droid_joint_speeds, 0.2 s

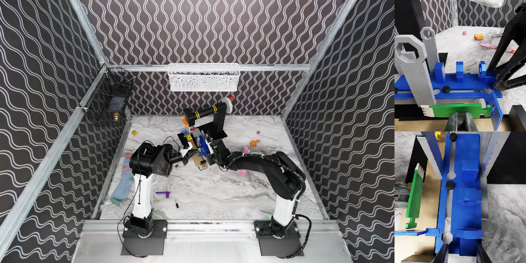R joints 41 109 62 0 8 11, 379 -9 60, 60 34 -73, 46 -89 -4, 27. L joints -13 126 42 69 50 14, 398 79 59, 43 -89 -16, -90 -43 -5, 9. Camera -125 62 900, 63 0 -78, 0 -100 0

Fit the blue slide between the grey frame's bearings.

[0.00, 0.00, 0.00, 0.00, 0.00, 0.00, 0.72, -0.05, -0.08, -0.07, -0.09, -0.05, 0.01, 1.00]
